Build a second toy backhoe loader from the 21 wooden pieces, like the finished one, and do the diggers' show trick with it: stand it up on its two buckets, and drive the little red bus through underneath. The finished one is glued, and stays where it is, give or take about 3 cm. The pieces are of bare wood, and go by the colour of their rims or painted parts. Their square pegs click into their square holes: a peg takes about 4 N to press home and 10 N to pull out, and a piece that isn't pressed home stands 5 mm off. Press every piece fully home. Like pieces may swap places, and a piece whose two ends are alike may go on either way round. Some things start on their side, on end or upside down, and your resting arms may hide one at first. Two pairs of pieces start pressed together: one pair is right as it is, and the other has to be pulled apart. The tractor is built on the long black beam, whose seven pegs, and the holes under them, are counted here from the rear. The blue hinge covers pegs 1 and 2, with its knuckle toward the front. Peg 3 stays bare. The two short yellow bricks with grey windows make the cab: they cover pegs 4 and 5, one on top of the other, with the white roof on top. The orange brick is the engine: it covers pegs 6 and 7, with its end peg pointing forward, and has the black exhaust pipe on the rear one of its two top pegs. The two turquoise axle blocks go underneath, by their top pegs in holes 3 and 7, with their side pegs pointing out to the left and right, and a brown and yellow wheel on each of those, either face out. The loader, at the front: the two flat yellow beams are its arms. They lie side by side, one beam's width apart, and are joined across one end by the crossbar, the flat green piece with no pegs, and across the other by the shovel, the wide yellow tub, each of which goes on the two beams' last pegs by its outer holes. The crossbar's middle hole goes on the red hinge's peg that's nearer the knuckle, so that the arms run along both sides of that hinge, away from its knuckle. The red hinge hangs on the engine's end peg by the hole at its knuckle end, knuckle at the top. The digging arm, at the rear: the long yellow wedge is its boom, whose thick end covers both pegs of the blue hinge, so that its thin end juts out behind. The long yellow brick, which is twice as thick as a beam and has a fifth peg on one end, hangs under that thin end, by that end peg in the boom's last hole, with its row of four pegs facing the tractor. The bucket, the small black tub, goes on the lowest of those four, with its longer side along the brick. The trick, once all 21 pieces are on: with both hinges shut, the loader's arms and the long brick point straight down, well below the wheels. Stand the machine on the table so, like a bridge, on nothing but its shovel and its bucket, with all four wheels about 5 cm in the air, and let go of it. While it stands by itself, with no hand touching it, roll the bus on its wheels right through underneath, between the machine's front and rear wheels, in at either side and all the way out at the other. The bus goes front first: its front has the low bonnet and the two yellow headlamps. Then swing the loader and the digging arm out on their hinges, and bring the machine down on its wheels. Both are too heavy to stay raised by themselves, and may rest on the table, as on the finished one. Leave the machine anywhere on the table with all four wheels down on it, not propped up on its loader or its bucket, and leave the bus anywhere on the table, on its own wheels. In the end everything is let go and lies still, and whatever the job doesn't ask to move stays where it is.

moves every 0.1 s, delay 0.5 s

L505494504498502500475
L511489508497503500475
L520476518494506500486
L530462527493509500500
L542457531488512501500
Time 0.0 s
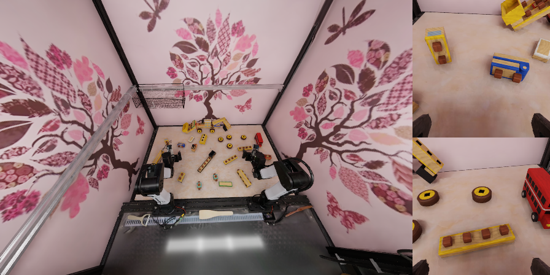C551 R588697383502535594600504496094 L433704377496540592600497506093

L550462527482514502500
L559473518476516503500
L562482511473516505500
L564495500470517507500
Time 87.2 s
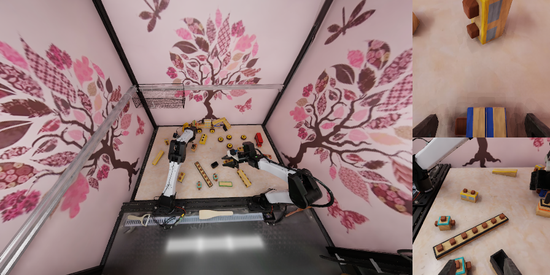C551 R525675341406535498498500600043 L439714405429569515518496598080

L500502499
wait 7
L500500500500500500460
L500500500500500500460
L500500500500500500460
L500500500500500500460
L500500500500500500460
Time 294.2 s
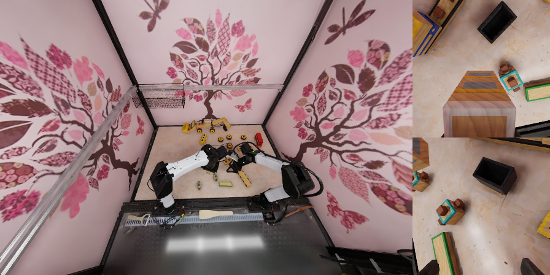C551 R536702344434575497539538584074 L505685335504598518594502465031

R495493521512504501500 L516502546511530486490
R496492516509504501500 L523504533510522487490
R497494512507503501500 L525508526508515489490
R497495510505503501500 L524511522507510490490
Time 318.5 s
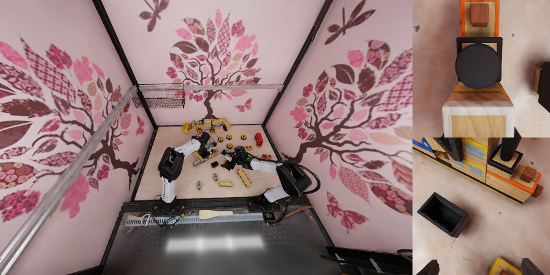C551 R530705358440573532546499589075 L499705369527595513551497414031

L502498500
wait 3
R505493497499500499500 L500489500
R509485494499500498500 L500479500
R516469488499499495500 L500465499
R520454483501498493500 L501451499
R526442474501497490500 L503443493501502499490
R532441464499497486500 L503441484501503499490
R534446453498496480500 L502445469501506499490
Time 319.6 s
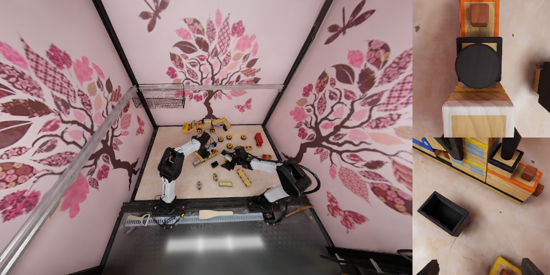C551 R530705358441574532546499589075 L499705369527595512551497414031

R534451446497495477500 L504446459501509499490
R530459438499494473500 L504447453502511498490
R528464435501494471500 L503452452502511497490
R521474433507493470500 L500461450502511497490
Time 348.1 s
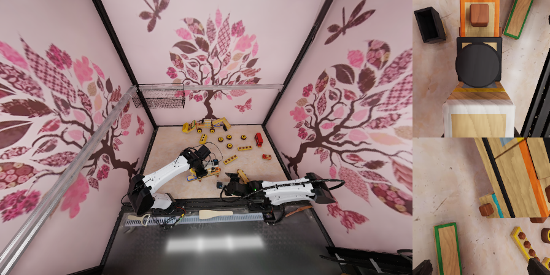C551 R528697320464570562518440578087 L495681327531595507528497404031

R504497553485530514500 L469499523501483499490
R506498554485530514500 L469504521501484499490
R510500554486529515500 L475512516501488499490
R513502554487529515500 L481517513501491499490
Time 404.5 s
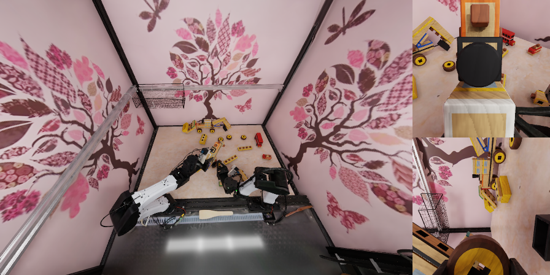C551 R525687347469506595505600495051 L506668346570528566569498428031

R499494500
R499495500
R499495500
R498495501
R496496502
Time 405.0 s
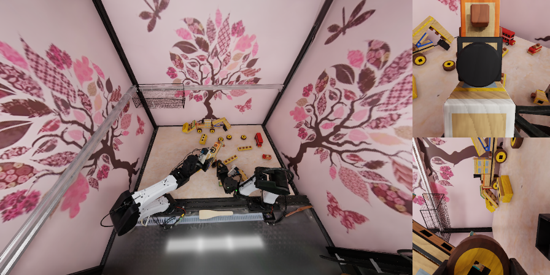C551 R524687347469506595503600495051 L506669346570528566569498428031

R496496501
R496496501
R497498500
R498498500
R498498500
R498498500
R498499500
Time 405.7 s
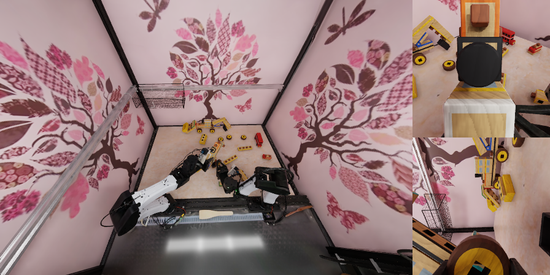C551 R524686347469505595502600495051 L506669346570528566569498428031

R498498500
R498499500
R498499500
R498499501
R498499501
R498499500
R498499500
hold
hold
hold
R498499500
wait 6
R500502500
R500503500
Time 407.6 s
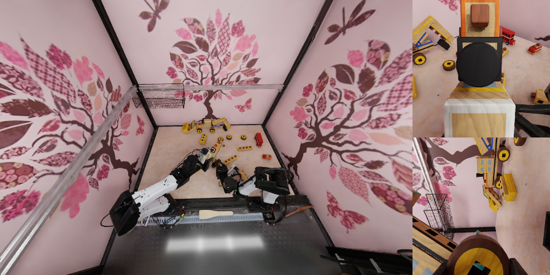C551 R523685347469504595501600496051 L506669346570528566569498428031

R500503500
R500502500
R501501500
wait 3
L500500499
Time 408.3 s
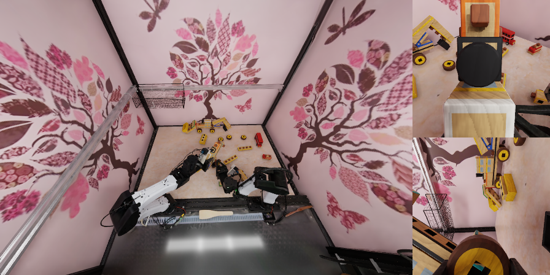C551 R523686347469504595501600496051 L506669346570528566569498428031

L501500498500501500490
L502500498
L503500497
L503500497500502500490
L503500497
L503500497
L503500496
L504500496500502500490
L504500496
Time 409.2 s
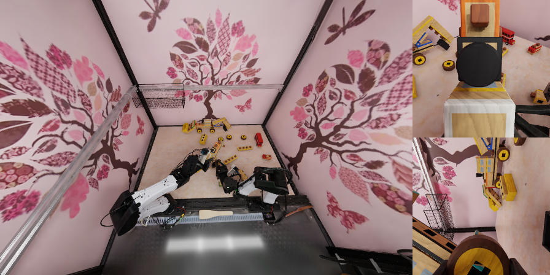C551 R523686347469504595501600496051 L507669345570528566569498427031

L504500495
L505500495500503500490
L505500495499503500490
L505500495499504500490
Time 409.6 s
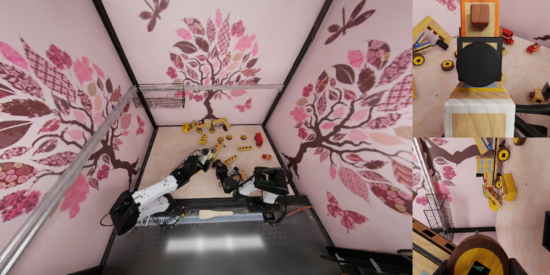C551 R523686347469504595501600496051 L507669345570528566569498427031

L504500495499503500490
L504499495499503500490
L504499496500503499490
L504499496500503499490
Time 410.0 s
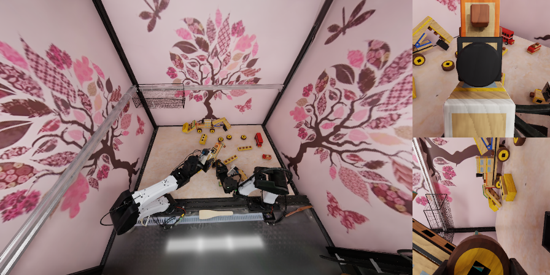C551 R523686347469504595501600496051 L507669345570528566569499427031

L504499496500503499490
L504499496500503499490
L504499496499503499490
L504499496499503499490
L504499496500503499490
L504499496500503499490
L504499496500503499490
R499500501 L504499496499503499490
R498500502 L504499496499503499490
R497499502 L504499496499503499490
R497500503 L504499496499503499490
R497499503 L504499496499503499490
R497499503 L504499496499503499490
R497500503 L504499496
R497500503 L504499496
R497499503 L503499496
R497499503 L503499496
R497499503 L503499496
R497499503 L503499496
R497499503 L503499497
R497499503 L503499497
R497499503 L503499497
R497499502 L503499497
R497499502 L503499497
R498499501 L503498497
R498499501 L503499497
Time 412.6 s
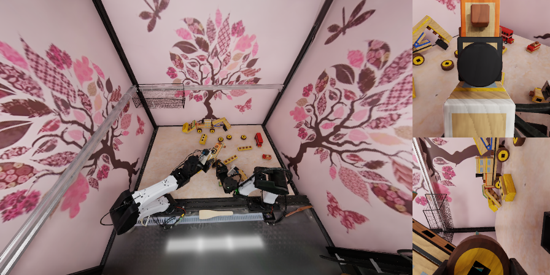C551 R523686347469504595501600496051 L507669344570529565568499427031

R498499501 L503498497
R498499501 L503499497
R498499501 L503499497
R498498501 L503498497
R498498501 L503498497
R498498501 L503498496
L503498496
L504498496
L504498496
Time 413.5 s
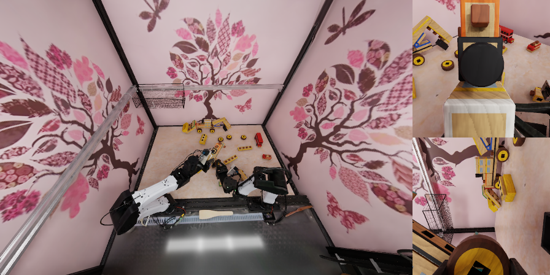C551 R523686348470505595501600496051 L507669345570529565568500427031

L504498496
L504498496
L504498496
L504498496
L504498496
R492499503501497504490 L512499486497509497490
R485499506502495506490 L520498476494515495490
R480497505502492507490 L528498463491522493490
R477492502502490507490 L537496450489530490490
R477488500502489507490 L542494441487535488490
R475486500502488507490 L546493434486539487490
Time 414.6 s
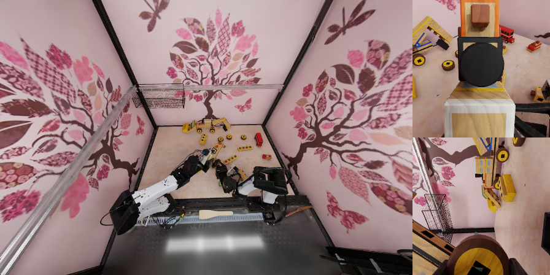C551 R523686348470505595502600496051 L507669345570529566568500427031

R475486500502488507490 L546493434486539487490
R476486499502488507490 L546493434486538487490
R487491499502493505490 L524494467493520492490
R498496499501499504490 L502494500500501497490
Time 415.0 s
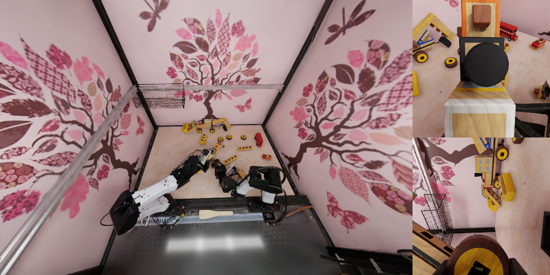C551 R522688349469504595501600496051 L506670345568530567570501428031

R498496499501499504490 L504494498500502497490
R498496499501499504490 L506494496500503497490
R498496499501499504490 L506494496500503497490
R498496499500499503490 L506494496500503497490
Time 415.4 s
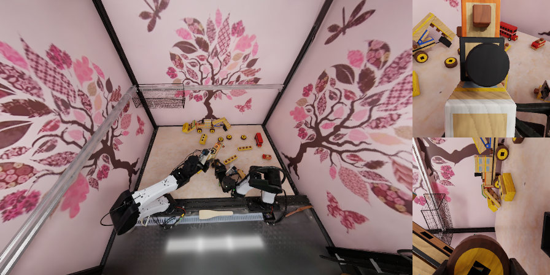C551 R521688349469504595501600496051 L506670345568530567570501428031

R498496499500499503490 L506494496500503497490
R498496499500499503490 L506494496500503497490
R498496499500499503490 L506494496500503497490
R498496499500499503490 L506494496500503497490
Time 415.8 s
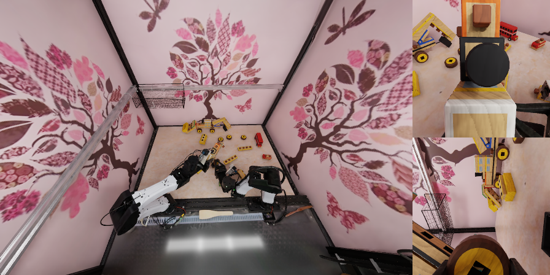C551 R521688349469503595500600497051 L506670345568530567570501428031

R498496499500499503490 L506494496500503497490
R498496499500499503490 L506494496500503497490
R498496499500499503490 L506494496500503497490
R498496499500499503490 L506494496500503497490
R498496499500499503490 L506494496500503497490
R487495502501492506490 L524494472494517493490
R476493505502486509490 L542494448489531489490
R468490502502486510490 L549494431485540487490
R460487498502487510490 L557493415481549484490
R462486497502488509490 L557491414481549484490
R464485496502489509490 L557490415481549483490
R465484494502487509490 L558490414481550483490
R465484494502486508490 L558490414481550483490
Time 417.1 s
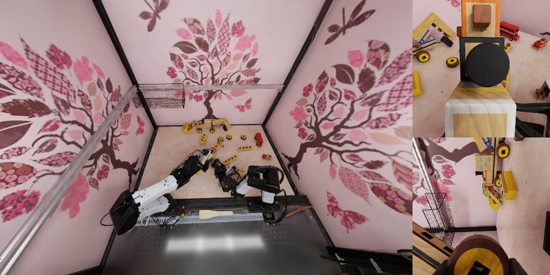C551 R521688350467502595498600497051 L505671346566531568571502430031

R469484495502482508490 L558490413481550483490
R472483496503479508490 L558490414481550483490
R474483496503475508490 L558490413481550483490
R476483496504472508490 L558490414481550483490
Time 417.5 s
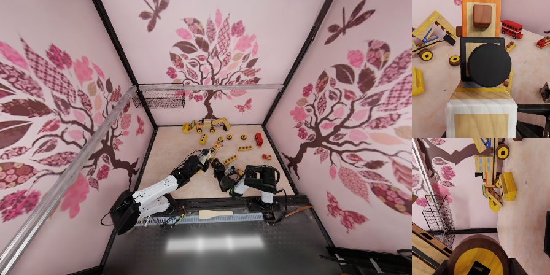C551 R520689351471502596498600497051 L505671346565532569572503430031

R476483495504474508490 L558490413481550483490
R476482495504479507490 L558489413481550483490
R476482495503483507490 L558489413481550483490
R476482494503484507490 L558489413481550483490
R473483493502488507490 L558489413481550483490
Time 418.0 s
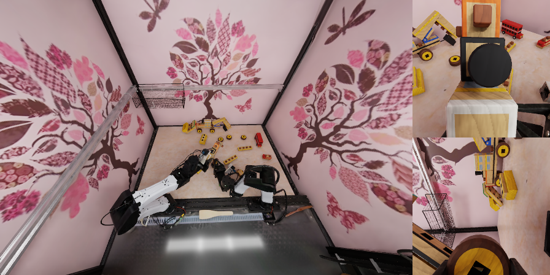C551 R520689351465502594497600497051 L505671346565532569572503430031

R470483491502491507490 L558489413481550483490
R486490494500499504490 L532490454490527489490
R502497497499506502490 L506490495500504495490
R503497498500504503490 L508490494500505495490
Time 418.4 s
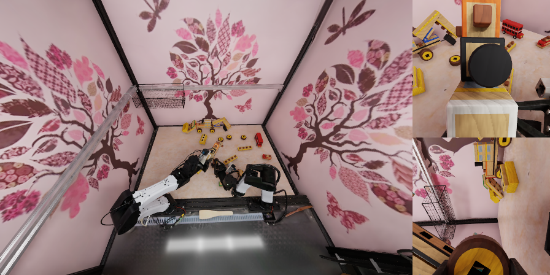C551 R519689352460501592497600497051 L505671346565532569572503431031

R502497498500502503490 L511490492500507494490
R502497498500502503490 L511490492500507494490
R502497497500502503490 L511490492500507494490
R502497498500502503490 L511490492500507494490
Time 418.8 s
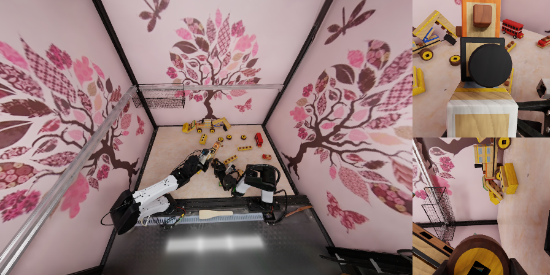C551 R519689351463502593498600497051 L505671346565532569572503431031

R501497497500501503490 L511491492500507494490
R501497498500501503490 L511491492500507494490
R501497498500501503490 L511491492500507494490
R501497498500501503490 L511491492500507494490
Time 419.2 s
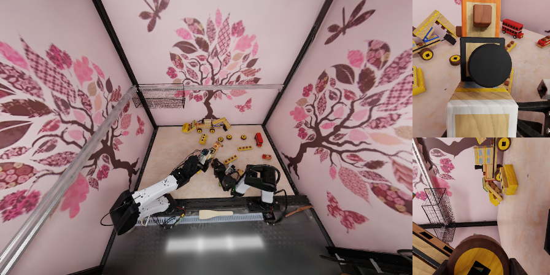C551 R519689351463502593497600497051 L505671346565532569572503431031

R501497497500501503490 L511491492500507494490
R501497497 L511491492500507494490
R501497498500501503490 L511491492500507494490
R501497498500501503490 L511491492500507494490
R507497493500501503490 L511491492500507494490
R513498488500501503490 L511491492500507494490
R521492484 L511491492500507494490
R528485482 L510491493500506495490
R530465491499503502490 L507491496501504496490
R529451501499505501490 L502494499
R535437505499504501490 L498498502
R542435505498503500490 L495505503500497503490
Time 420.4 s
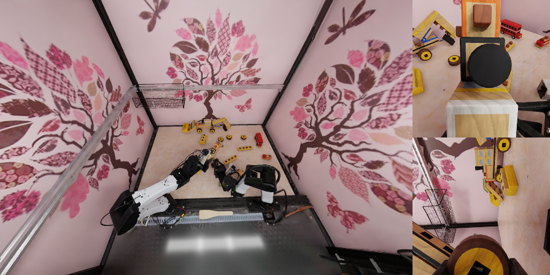C551 R520689350464501593497600497051 L505671346567532567571502429031

R544454499497501495490 L489506511501492505490
R539473495495500491490 L483507518502488506490
R534496501495503491490 L480514520501486509490
R532503508496507494490 L476521522500484512490
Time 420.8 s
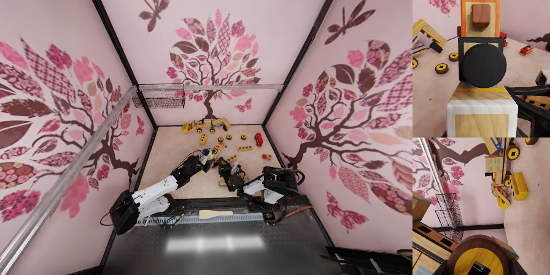C551 R530672350467498594491600499051 L511667341577526559562495422031

R528507512497510498490 L475523524500483512490
R522505511499510502490 L475524524500483513490
R513501506501507505490 L475523524501483513490
R508501504501505505490 L475522524501483513490
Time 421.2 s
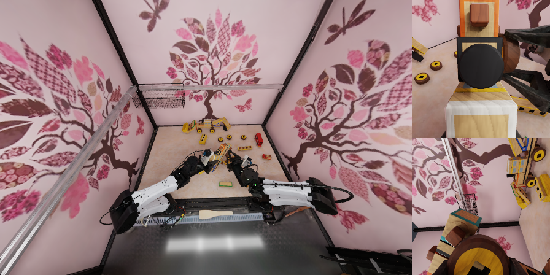C551 R538656348460498592492600499051 L514663339582520553555492417031

R506502504501505505490 L475522523501483513490
R505502503502504506490 L476521523501484512490
R505502503502504506490 L476519522502484512490
R505502502502503506490 L477518521502485511490
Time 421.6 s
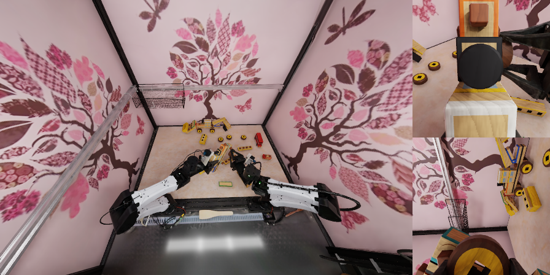C551 R543659352464505593500600495051 L514663338583520553555491417031

R506502501502503506490 L478518521502486511490
R506502499501503505490 L478518520502486511490
R506502498501503505490 L479517520502486511490
R507502498501502504490 L479518520502486511490
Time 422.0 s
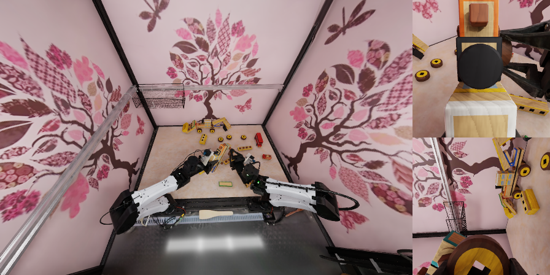C551 R543660353465505594500600495051 L514664339581522554557491418031

R506502498501502504490 L479517520502486511490
R506502498501502504490 L479517520503486511490
R506502498501502504490 L479517520503486511490
R506502497501502504490 L479517520503486511490
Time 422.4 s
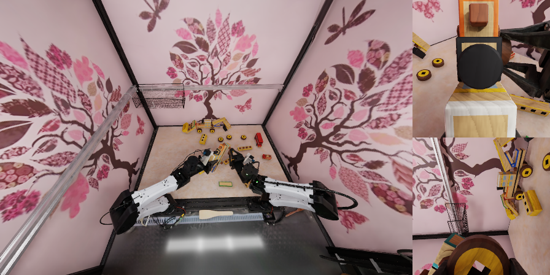C551 R543660354466504594499600495051 L513664339581522555558490419031

R506502497501502504490 L479517520503486511490
R506502498501502504490 L479517520503486511490
R506502497501502504490 L479517519502487511490
R506502497501502504490 L480517518501487510490
R506501497501502504490 L482515516500488508490
R505500497501502505490 L484513515500488507490
R505501497501502504490 L486506516502488504490
R505502497501502504490 L487500517503488502490
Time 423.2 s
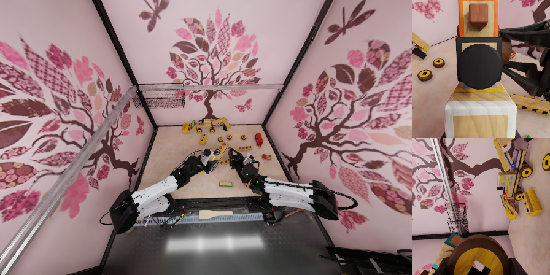C551 R543661354466504594499600495051 L513665340580523555558493419031

R505503497500502503490 L487498517504488501490
R505504497500502503490 L487497518504488501490
R505505497500502502490 L487497518504488500490
R505505497500502502490 L487497518504488500490
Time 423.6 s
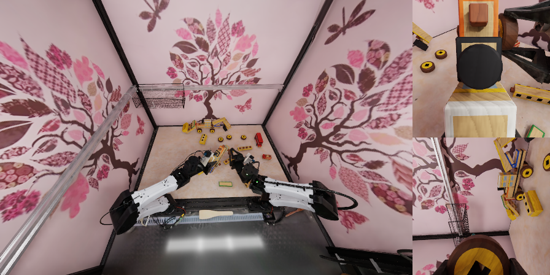C551 R543660354466503594498600496051 L512669339578530555558495419031

R505505497500502502490 L487497517504488500490
R505505497500502502490 L487497517504488500490
R506505497500502502490 L487497517504488500490
R505505497 L488496517504488500490
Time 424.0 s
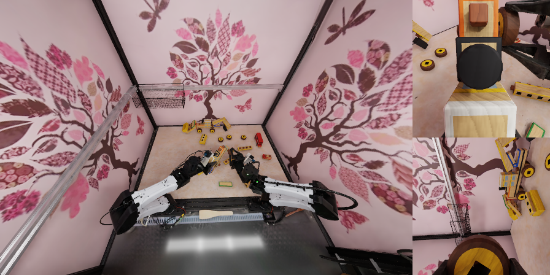C551 R543660354466502594497600496051 L511670339578530555559495419031

R505504498 L488495517504488500490
R504501498 L489495517504489500490
R504502498 L489495516504489500490
R504502498 L489494516504490500490
R504502498 L489494516504490500490
R504502498 L489495516504490500490
R504502499 L490495515504490500490
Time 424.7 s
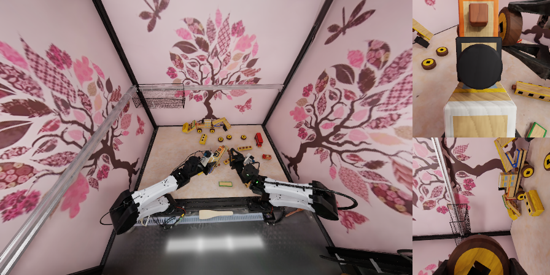C551 R544660354466502594497600496051 L511670339577531555559495420031

R504502498 L490494515504490500490
R504502498 L490494515504490500490
R504502498 L490495515504490500490
R504502498 L490495515504490500490
R504502498 L490494515504490499490
R504502498 L490494515504490499490
R504502498 L490495515504490499490
R504502498 L490494515504490499490
R503502499 L490494515504490499490
R502501499 L490493515504490499490
L491493515504490499490
L490493515504490499490
L490493515504490499490
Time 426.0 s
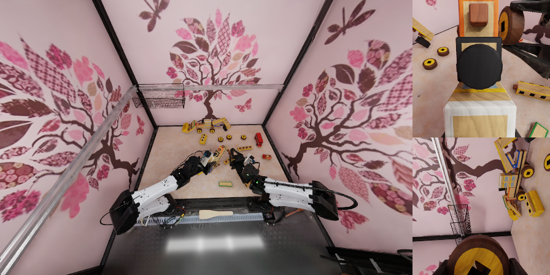C551 R544661354467502594496600496051 L511670340577531556560496420031

L490493515504490499490
L490493515504490499490
L490493515504490499490
L491494514504490499490
L493493512503492499490
L495494509503494499490
L496496506502496499490
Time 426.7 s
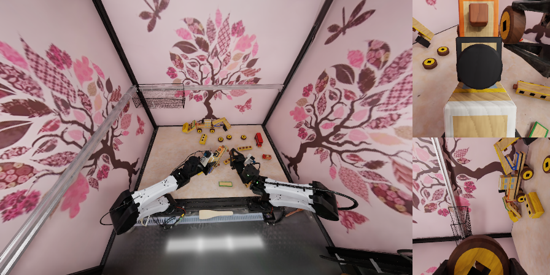C551 R545661354468502595495600496051 L511670340577531556560496420031

L497495506502496499490
L497496505502496499490
L497496505502496499490
L498496505502497499490
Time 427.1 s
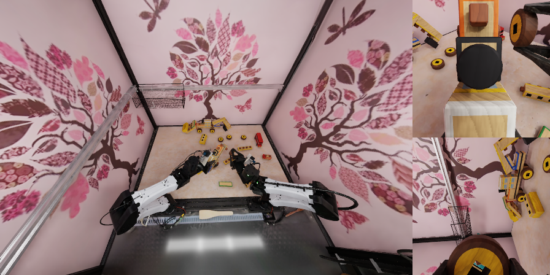C551 R545661354468502595495600496051 L509670342574530560564497423031

L498496505502497499490
L498496504502497499490
L498496504501497499490
L498496504501497499490
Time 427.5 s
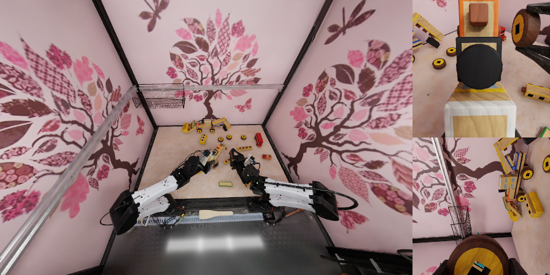C551 R545661354468502595495600496051 L509670342573530561564498424031

L498496504501497499490
L498496504501497499490
L498496504501497499490
L498496504
L499497503
L500496502
L500497502
L500497501
L501497501
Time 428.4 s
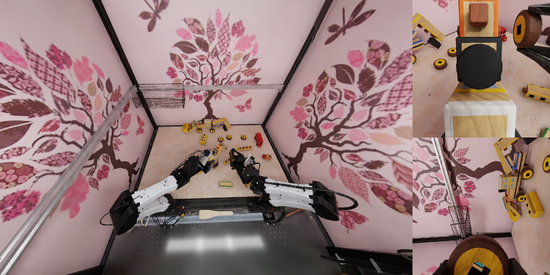C551 R545661354468502595495600496051 L509670343573530562565498424031

L501497501
L501497501
L501497501
L501497501
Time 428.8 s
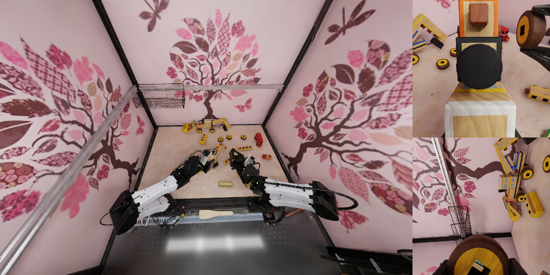C551 R545661354468502595495600496051 L508669343572530563566498425031

L501497501
L501498501
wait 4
R496499500
R492498501499501500490
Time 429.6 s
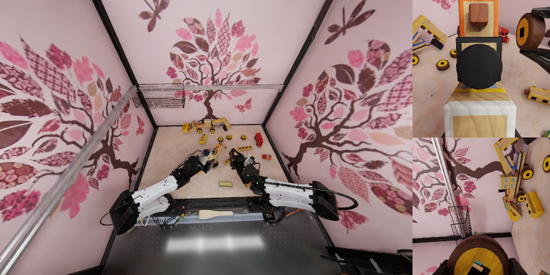C551 R545661354468502595495600496051 L508669343572529563566498425031

R487497504499502499490
R484495508498503498490
R486490510499503500490
R490488510500503501490
R493493509
R494494508
R495493508
